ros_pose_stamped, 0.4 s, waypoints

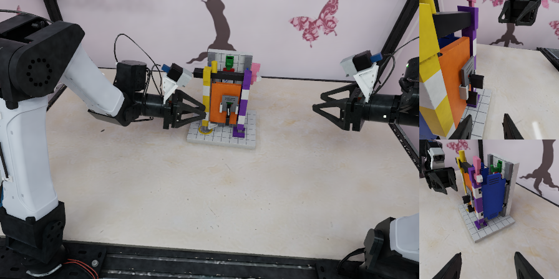R 319 -235 191, 51 80 -30, 84 -54 -2, 56. L 348 45 125, 9 -98 -15, -99 -10 8, 35. Camera -193 5 543, 72 2 -69, 5 -100 3
right_pose: {position: {x: 0.3192, y: -0.2355, z: 0.1914}, orientation: {x: -0.711, y: -0.381, z: -0.515, w: 0.290}}
right_gripper: {position: 0.0562}
left_pose: {position: {x: 0.3476, y: 0.0452, z: 0.1251}, orientation: {x: 0.580, y: -0.487, z: 0.463, w: 0.460}}
left_gripper: {position: 0.0350}

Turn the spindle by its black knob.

right_pose: {position: {x: 0.3194, y: -0.2355, z: 0.1915}, orientation: {x: -0.711, y: -0.381, z: -0.515, w: 0.289}}
right_gripper: {position: 0.0569}
left_pose: {position: {x: 0.3449, y: 0.0824, z: 0.1347}, orientation: {x: 0.578, y: -0.486, z: 0.472, w: 0.455}}
left_gripper: {position: 0.0361}
